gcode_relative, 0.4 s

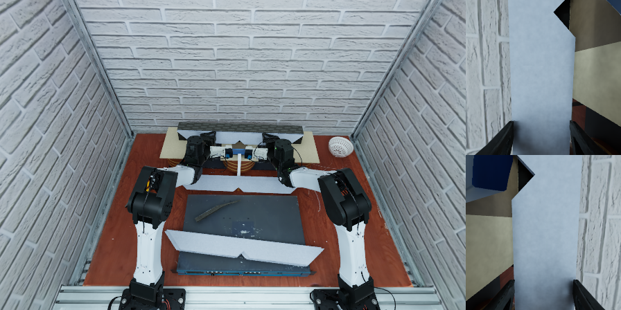R 574 -79 136, 93 28 -25, 26 0 97, 59. L 581 139 137, 91 -34 -25, -26 1 -97, 59. Camera -118 64 890, 63 -1 -78, 0 -100 1

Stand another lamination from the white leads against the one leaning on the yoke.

T1 G91 G1 X0.2 Y-0.5 Z-0.4 A-0.1 B0.2 C-0.1 S87.6
T2 G91 G1 X0.1 Y0.2 Z1.1 A0.2 B-0.1 C-0.5 S88.1
